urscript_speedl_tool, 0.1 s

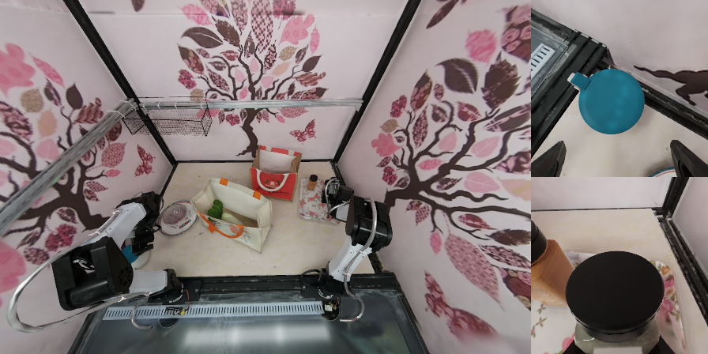R 357 744 514, 4 49 87, 100 1 -5, 43. L -536 676 206, -58 76 -31, -51 -4 86, 93. Camera 799, 0 77 64, 100 0 0

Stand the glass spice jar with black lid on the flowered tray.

speedl(in_tool([0.001, 0.000, 0.030, -0.02, 0.12, 0.05]), a=5) # right
rq_move(255) # right
speedl(in_tool([-0.010, -0.002, 0.021, 0.03, 0.04, -0.05]), a=5) # left
rq_move(5) # left
